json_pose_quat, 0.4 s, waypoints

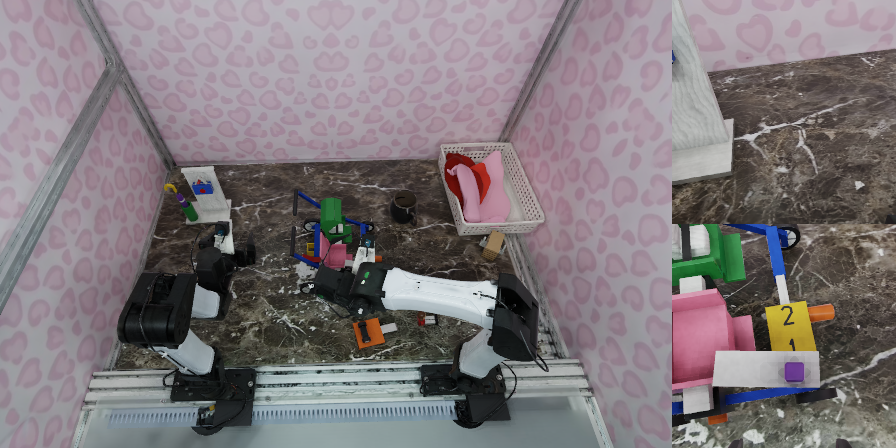R 214 -63 169, 66 -12 -74, -19 -98 -1, 42. L 376 288 107, 97 -4 -24, -6 -100 -6, 95. Camera -178 11 986, 55 -1 -83, -2 -100 0
{"right": {"position": [0.214, -0.063, 0.169], "rotation": [0.031, 0.928, -0.091, 0.359], "gripper": 0.042}, "left": {"position": [0.376, 0.288, 0.107], "rotation": [0.004, -0.786, 0.040, -0.617], "gripper": 0.095}}

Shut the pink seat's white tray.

{"right": {"position": [0.254, -0.074, 0.137], "rotation": [0.040, 0.919, -0.095, 0.381], "gripper": 0.041}}
